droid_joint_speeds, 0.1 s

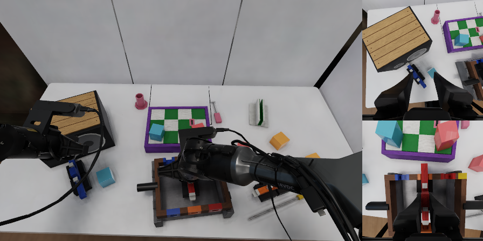R joints 58 101 -62 -22 45 65, 238 -33 95, 30 4 -95, 13 -99 0, 16. L joints -9 63 -43 4 45 -4, 263 272 183, 45 -6 -89, -13 -99 0, 49. Camera 3 -16 637, 61 1 -79, 1 -100 0

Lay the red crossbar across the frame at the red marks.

[0.06, -0.05, 0.05, 0.07, 0.04, 0.00, 1.00, 0.00, 0.00, 0.00, 0.00, 0.00, 0.00, 0.50]
